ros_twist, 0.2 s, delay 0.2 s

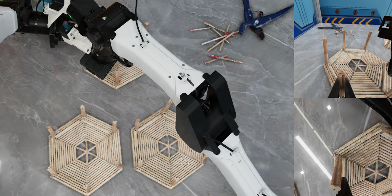R 398 66 46, 12 17 -98, 84 -55 1, 0. L 501 103 54, -1 -98 -17, -100 1 3, 9. Camera 0 2 875, 35 -6 -94, -2 -100 5

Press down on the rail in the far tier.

right_twist: {linear: {x: 0.001, y: -0.010, z: -0.016}, angular: {x: -0.02, y: 0.06, z: 0.00}}
right_gripper: {position: 0.000}
left_twist: {linear: {x: 0.000, y: 0.000, z: 0.000}, angular: {x: 0.00, y: 0.00, z: 0.00}}
left_gripper: {position: 0.006}
